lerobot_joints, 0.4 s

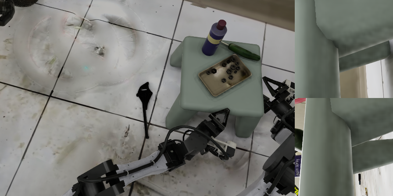R joints -42 123 66 51 -77 88, 448 -494 159, 81 58 -1, -4 4 -100, 90. L joints -67 151 120 26 -19 90, 332 -337 156, 67 -74 -7, -3 7 -100, 91. Camera 29 -3 1071, 38 -8 -92, -3 -100 8
{"right_j1.pos": -42.0, "right_j2.pos": 122.8, "right_j3.pos": 65.6, "right_j4.pos": 51.2, "right_j5.pos": -77.5, "right_j6.pos": 87.7, "right_grip.pos": 98, "left_j1.pos": -67.1, "left_j2.pos": 151.1, "left_j3.pos": 120.2, "left_j4.pos": 25.9, "left_j5.pos": -18.8, "left_j6.pos": 89.5, "left_grip.pos": 99}

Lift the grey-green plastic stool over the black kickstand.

{"right_j1.pos": -44.3, "right_j2.pos": 118.0, "right_j3.pos": 60.8, "right_j4.pos": 54.9, "right_j5.pos": -68.9, "right_j6.pos": 89.6, "right_grip.pos": 100, "left_j1.pos": -69.2, "left_j2.pos": 143.8, "left_j3.pos": 111.0, "left_j4.pos": 30.1, "left_j5.pos": -21.8, "left_j6.pos": 89.5, "left_grip.pos": 99}
